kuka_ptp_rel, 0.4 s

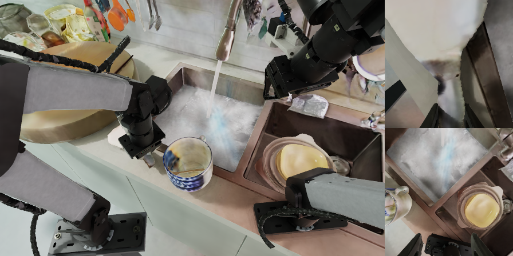R joints 14 54 71 -83 -2 1, 171 -182 412, 39 14 -91, 25 -97 -4, 56. L joints -33 82 41 -46 -9 -68, 200 132 195, 12 10 -99, 58 -81 -1, 30. Camera -165 11 722, 64 -2 -77, -8 -100 -3

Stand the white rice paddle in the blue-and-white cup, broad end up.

R: PTP_REL {A1 -0.27, A2 -0.08, A3 -0.12, A4 0.04, A5 -0.12, A6 -0.24}
R: GRIP(56.5)
L: PTP_REL {A1 0.15, A2 0.20, A3 -0.16, A4 0.11, A5 0.01, A6 0.14}
L: GRIP(0.0)
